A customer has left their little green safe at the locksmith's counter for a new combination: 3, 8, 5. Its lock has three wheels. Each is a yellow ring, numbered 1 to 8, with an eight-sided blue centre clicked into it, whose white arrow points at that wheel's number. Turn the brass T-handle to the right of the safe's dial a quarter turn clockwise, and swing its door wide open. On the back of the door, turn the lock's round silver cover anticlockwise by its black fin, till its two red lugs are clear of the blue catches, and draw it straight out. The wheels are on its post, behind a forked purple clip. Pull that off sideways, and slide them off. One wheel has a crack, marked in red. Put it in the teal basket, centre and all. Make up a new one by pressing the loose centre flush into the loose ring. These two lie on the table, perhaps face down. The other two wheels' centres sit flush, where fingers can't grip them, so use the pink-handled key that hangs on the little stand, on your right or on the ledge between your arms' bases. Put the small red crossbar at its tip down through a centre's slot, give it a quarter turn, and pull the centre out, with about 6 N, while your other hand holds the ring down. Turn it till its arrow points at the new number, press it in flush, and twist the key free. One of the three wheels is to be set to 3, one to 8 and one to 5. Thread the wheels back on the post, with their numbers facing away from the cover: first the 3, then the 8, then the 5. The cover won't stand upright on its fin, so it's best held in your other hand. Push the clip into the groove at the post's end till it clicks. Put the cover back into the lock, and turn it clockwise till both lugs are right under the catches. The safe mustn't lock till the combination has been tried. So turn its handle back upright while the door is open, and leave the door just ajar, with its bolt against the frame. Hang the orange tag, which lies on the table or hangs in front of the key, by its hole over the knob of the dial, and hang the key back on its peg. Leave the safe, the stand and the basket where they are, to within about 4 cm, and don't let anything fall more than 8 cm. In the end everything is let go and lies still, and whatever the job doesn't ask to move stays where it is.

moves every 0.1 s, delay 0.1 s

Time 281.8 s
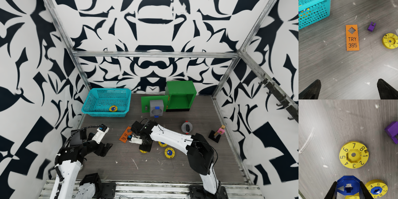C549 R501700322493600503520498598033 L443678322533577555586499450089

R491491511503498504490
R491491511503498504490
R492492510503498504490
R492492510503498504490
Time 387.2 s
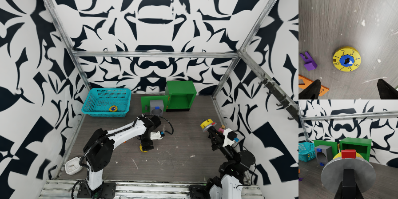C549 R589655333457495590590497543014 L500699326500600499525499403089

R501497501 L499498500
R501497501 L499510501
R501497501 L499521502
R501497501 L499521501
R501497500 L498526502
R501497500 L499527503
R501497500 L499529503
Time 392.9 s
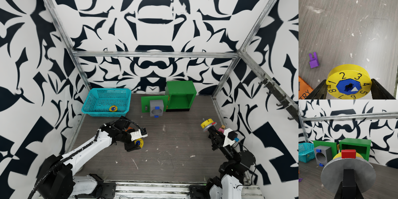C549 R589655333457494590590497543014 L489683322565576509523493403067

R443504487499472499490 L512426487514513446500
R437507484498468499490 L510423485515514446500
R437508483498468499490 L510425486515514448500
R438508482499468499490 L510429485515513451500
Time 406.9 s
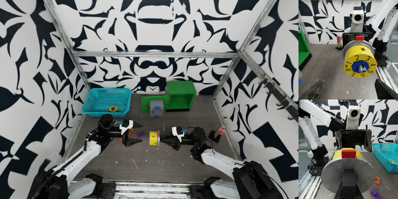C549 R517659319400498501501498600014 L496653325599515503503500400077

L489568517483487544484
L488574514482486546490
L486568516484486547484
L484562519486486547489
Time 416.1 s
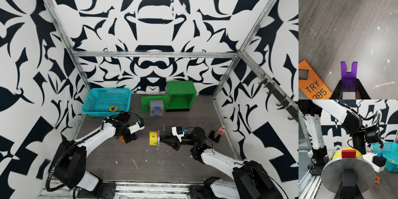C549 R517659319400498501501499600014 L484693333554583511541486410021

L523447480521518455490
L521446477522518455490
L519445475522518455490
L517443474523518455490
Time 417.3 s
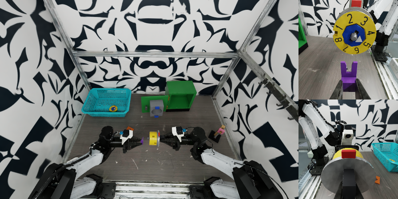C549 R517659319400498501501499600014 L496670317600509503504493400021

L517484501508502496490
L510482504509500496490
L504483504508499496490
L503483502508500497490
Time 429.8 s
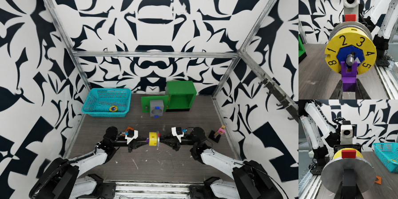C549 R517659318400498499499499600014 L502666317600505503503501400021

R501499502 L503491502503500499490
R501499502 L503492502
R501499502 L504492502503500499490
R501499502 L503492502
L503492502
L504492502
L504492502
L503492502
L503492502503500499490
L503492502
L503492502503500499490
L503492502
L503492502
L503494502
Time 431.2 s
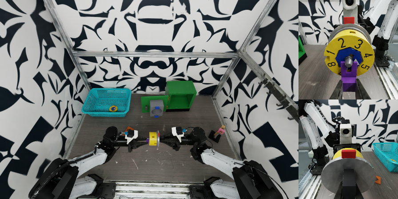C549 R517659318400498500500499600014 L503665317600504503503502400021

L502495501
L502495501
L501496501
L501496500
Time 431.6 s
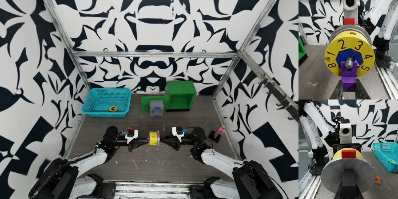C549 R517659319400498500500498600014 L503664317600504503503502400021

L501497500
L501497500
L500498500
hold
hold
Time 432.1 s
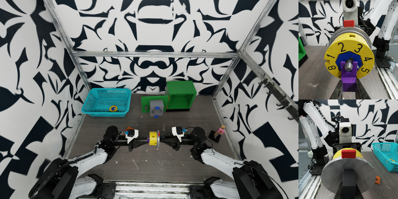C549 R517659319400498501501499600014 L503664317600504503503502400021

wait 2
L501497500
L502495500502500499490
R500501500 L503493500
R500502499499499500490 L503491500503500499490
R500504499 L503489500504500498490
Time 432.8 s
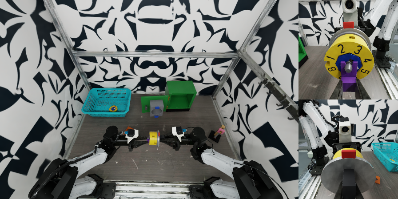C549 R517659319400498501501499600014 L503663317600503503503503400021

R500505499498499499490 L503487500505500498490
R500508499497499498490 L503486500506500497490
R500509499496499498490 L503484500507501497490
R500511499495499498490 L503481500508501496490
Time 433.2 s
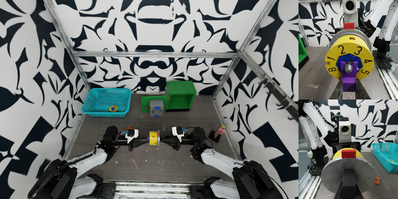C549 R517658319400498501501498600014 L503663317600503504504504400021

R500512498494499497490 L503478501509501496490
R500513498494499497490 L503476501510501495490
R500515498493499497490 L503473501511501495490
R500517499492499496490 L503471501512501494490
R500518499491499496490 L503468501514501494490
R500520498491499496490 L503469501513501494490
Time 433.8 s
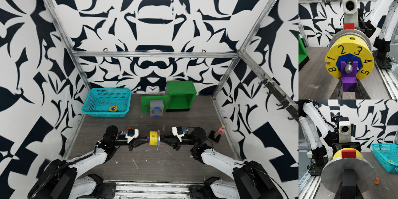C549 R518658319400498501501497600014 L504662317600503504504504400021

R500522498490499495490 L503469501513501494490
R500523498489499495490 L503470501513501494490
R500525497488499495490 L503470500513501494490
R500526497487499494490 L503470500513501494490
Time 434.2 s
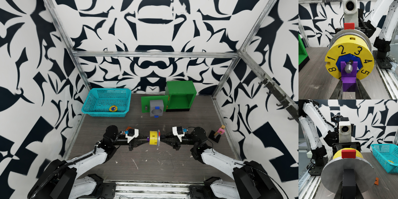C549 R518658319400497501501497600014 L504662318600503504504504400021

R500528497487499494490 L503470500513501494490
R500528497487499494490 L503470500513501494490
R500528497487499494490 L503470500513501494490
R500528497487499494490 L503471500513501494490
R500528497487499494490 L503471500513501494490
R501527497487499494490 L503471500513501494490
R501520497490499495490 L503472500512501494490
R501519497491499496490 L503471500513501493490
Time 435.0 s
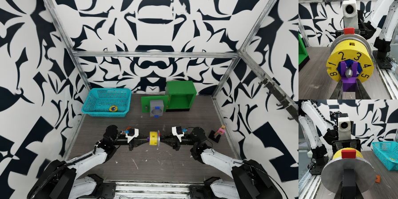C549 R518660319400499501501500600014 L504662318600504504504504400021

R501518497491499496490 L503471500514501493490
R501518497491499496490 L503470500514501493490
R501518496491499496490 L503470500514501493490
R501518497491499496490 L503470500514501493490
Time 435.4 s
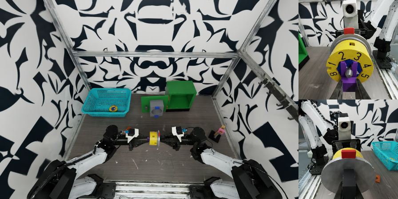C549 R518660319400499501501500600014 L504662318600504504504503400021

R501514497493499497490 L503474499512501494490
R500510497495499498490 L502479499510501495490
R500506498497499499490 L502483498508501496490
R500502498499499499490 L502487498507501497490
R500498498500499500490 L502491498505501497490
R499494499502499501490 L501495497503501498490
R499495499 L501495497503501498490
R499495499 L502495497503501498490
R499495499 L502495497503501498526
R499495499 L501495497503501498526
R499494499503499501490 L501496497502501499519
R500489499506500503490 L499502499
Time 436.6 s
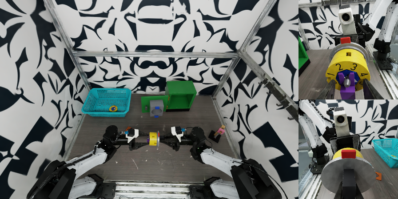C549 R517662319400501501501504600014 L504659317600501503503509400046

R500487499507500503490 L499507500497500501500
R500487499507500503490 L499509500496500502500
R501487499507500503490 L487509499496500502500
R501487499507500503490 L474509499495500502500
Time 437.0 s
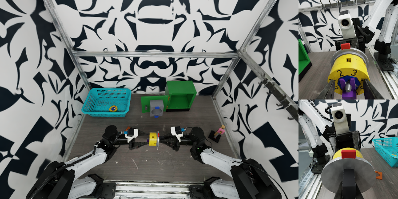C549 R517662319400501501501505600014 L504658317600500503503511401046

R501486499507500503490 L464510499495501502500
R501486499507500503490 L460516497493502503500
R510486499507500503490 L460529501489499505508
R520486500508500504490 L459536507486495507508
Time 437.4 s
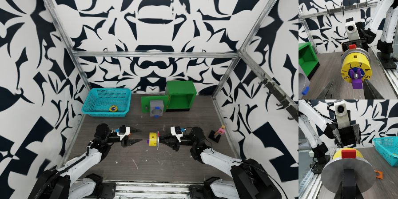C549 R517663319400501501501506600014 L492654321600499508508515401050

R522489504510504502490 L459542515485490508514
R520492506513508499490 L458545520484487508510
R510496511518515494490 L458543525485486508515
R505502519522523490490 L458543528485485508510
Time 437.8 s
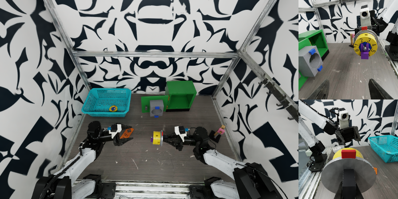C549 R523663321400503507507501600014 L478662330597507524523511403067

R501511528522530486490 L458544527485484508509
R500517533522534484490 L458545526485483507500
R501517537523536484490 L457545527485482507500
R503511541525538484490 L456543529486482507500
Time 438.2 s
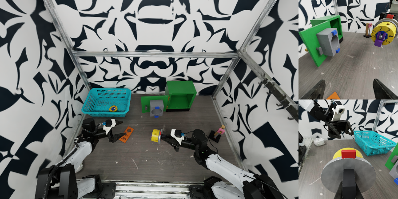C549 R522671327408518534532484593014 L465671341590517541540506409076

R505503545527538485490 L470534518488487505500
R505498547529539486490 L484525506490493503500
R507493549530540487490 L496518496492497501500
R508485549533540489490 L498516494492499499500
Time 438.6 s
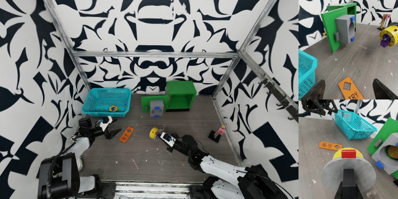C549 R521684334429533562550461577014 L458675347584523549549505413076

R508475549535540492490 L499515494492499499500
R507466551536540494490 L499515494492499498500
R504456552538540497490 L500514494492500498500
R502448551539539500490 L499514493492500498500
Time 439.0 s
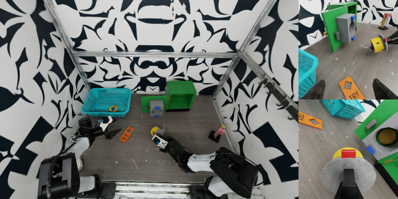C549 R523696343460535585552433552014 L458676347584523550550506413076

R502446547534532506490 L499514493492500498500
R504449542527525510490 L500514493492500498500
R505452538520518513490 L500514494492500498500
R503458536517514514490 L500514494492500498500
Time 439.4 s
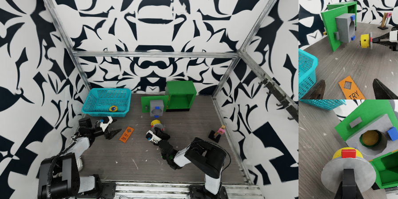C549 R521693354481518596555420526014 L458676347584523549550506413076

R503463527514510513490 L500514494492500498500
R503467517512507512490 L500514494492499498500
R502467509510505511490 L499514494492499498500
R501466508510504512490 L499514494492499498500
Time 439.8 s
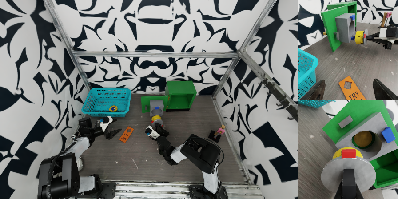C549 R522693359486515598557420520014 L458676347584524550550506413076

R501466508510503512490 L499514494492500498500
R500466508510503512490 L500514494492500498500
R500466508510503512490 L500514494492500498500
R500467508510503512490 L500514494492500498500
R500466508510503512490 L499514494492499498500
R500466508510503512490 L499514494492499498500
R500466508510503512490 L499514494492499498500
R500466508510503512490 L500514493492500498500
R500467508510503512490 L500514493492500498500
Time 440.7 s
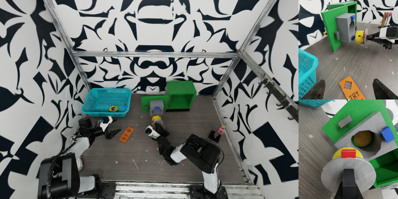C549 R522692359487515598557420520014 L458676347584524550550506413076

R500468507510503511490 L500513494492500498500
R500472506509502510490 L500513494493500498500
R501477504507501508490 L500512494493500498500
R500479503506501507490 L500512495493500498500
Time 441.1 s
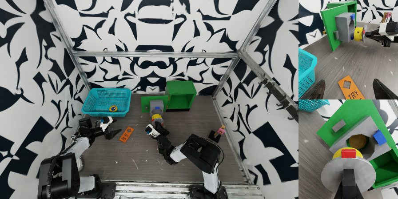C549 R522689360488511599560422516014 L458676347584524549550505413076

R500480503506501507490 L500512495493500498500
R500480503506501507490 L500512495493500498500
R500480503506501507490 L500511495494500498500
R500480503506501507490 L500511495494500498500
R500480503506501507490 L500511495494500498500
R499481503506501506490 L500511495494500498500
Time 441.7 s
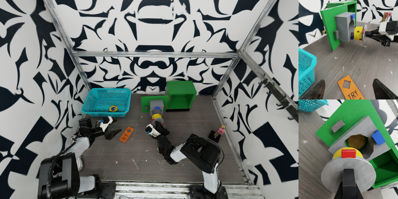C549 R522688361488510599562423515014 L458676347584524549550504413076

R499484502505500505490 L500511495494500498500
R500488501503500504490 L500510495494500498500
R500493500 L500508495495500498500
R500494500 L500506496497500499500
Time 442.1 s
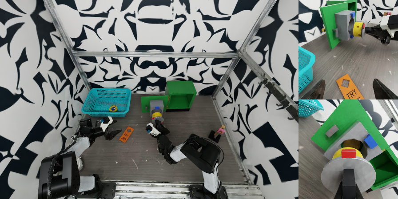C549 R522686361489506599564424512014 L458678347584525548550501413076

R500494500 L500504496
R500494500 L500504496
R500494500 L500504496
R500494500 L501504497
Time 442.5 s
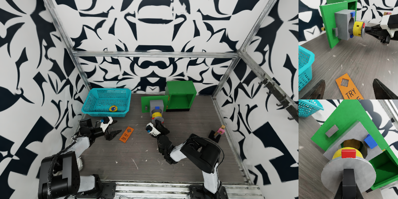C549 R522686361489506599564424512014 L457678347584525548550500413076

R500494500 L501504497
R499494502 L501503497
R499494504 L501503497
R498496505501501502490 L501503497
R497497506 L500503497
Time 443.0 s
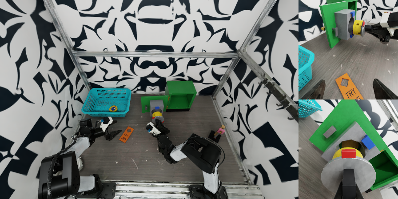C549 R523684362490505599565425510014 L457678347584526548550500413076

R496499505 L501503497
R497502506500501500490 L500502498
R498505504 L500502498
R498507502 L500502498
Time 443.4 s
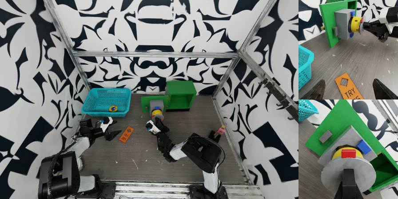C549 R522681364491502600567426508014 L457679346584526548550500413076

R499510501 L501502498
R499511500 L501502498
R499511500 L501501498
R499511500
R499511500
R499511500
R499511500
R499511500
R499510500
R499508500
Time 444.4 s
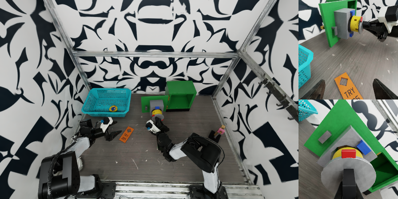C549 R522683364491503600566426509014 L458679346584526548550499413076

R499504500
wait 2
R499501502
R498501504
R498501506500501500490
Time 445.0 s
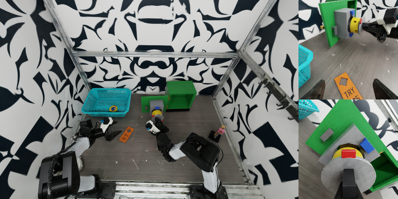C549 R522684364491504600566426509014 L458679346584526548550499413076

R498502507
R499503507500501500490
R500504506
R500503506
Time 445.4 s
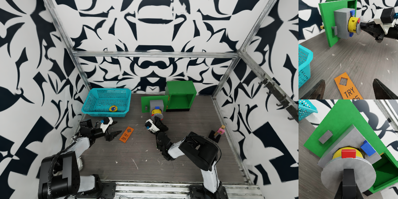C549 R521684366492503600567426508014 L458679346584526548550499413076

R499502507500501500490
R499501507
R498501507501501501490
R499502507
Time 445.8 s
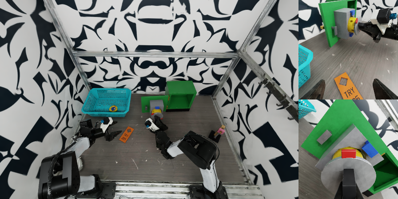C549 R521684369493502600567426506014 L458679346584526548550499413076

R499502507
R499500507
R499500506500501501490
R498500504
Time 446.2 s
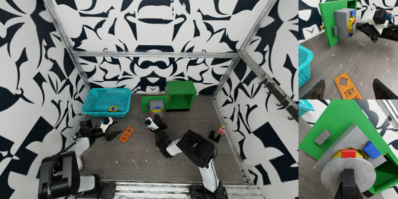C549 R521684371495502600568427505014 L458679346584526548550499413076

R499501502
R500503501
R500504501
R500503500
R500503500
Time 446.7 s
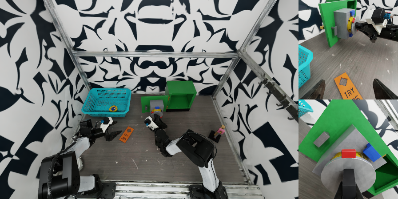C549 R520684371495501600568427505014 L458679346584526548550499413076

R500502500
R500502500
R500502500
R500502500
R500502500
R500502500
R500502500
hold
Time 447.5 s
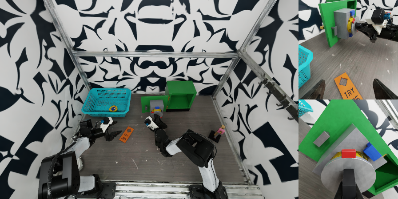C549 R520684371495502600569427505014 L458679346584526548550499413076

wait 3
R500500502
R500500504501501500490
R500500506
R500499507
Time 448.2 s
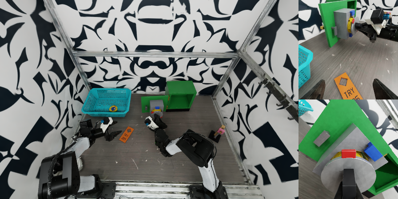C549 R520685372495502600569427504014 L458679346584526548550499413076

R500499507501501501490
R499498506
R499499507501501501490
R499499506
